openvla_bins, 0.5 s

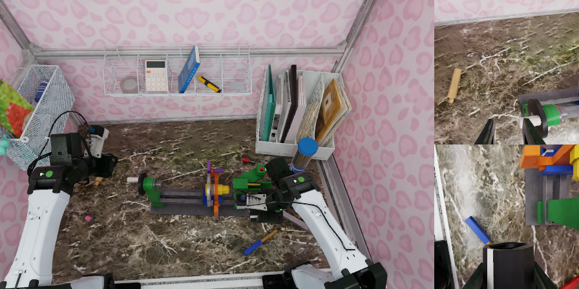R 137 226 831, -34 52 78, 6 -82 57, 45. L -337 49 811, 18 -11 98, 98 9 -17, 29. Camera 979, 0 -57 -82

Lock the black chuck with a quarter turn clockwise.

73 116 113 162 117 121 6 136 137 131 99 136 90 92
